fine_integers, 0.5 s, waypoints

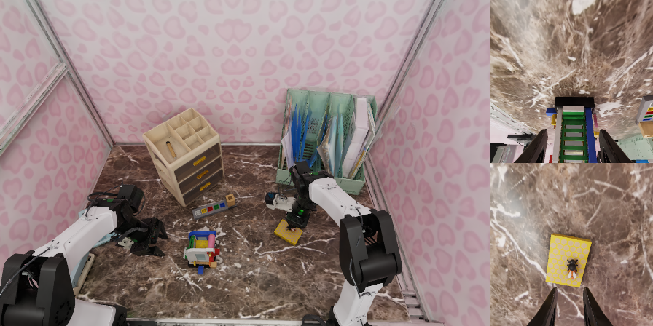R 324 -205 80, 3 14 -99, 92 -39 -3, 30. L 230 216 94, -1 -42 -91, 100 -2 0, 53. Camera -103 -57 912, 63 2 -77, 1 -100 -1
32373,-20453,8028,-25332,-16733,-1521,2996,23037,21558,9364,20019,19574,-4428,5323

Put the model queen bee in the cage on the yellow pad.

32588,-20389,4776,-25542,-16998,-1645,3010,23062,21556,9367,20019,19577,-4432,5338
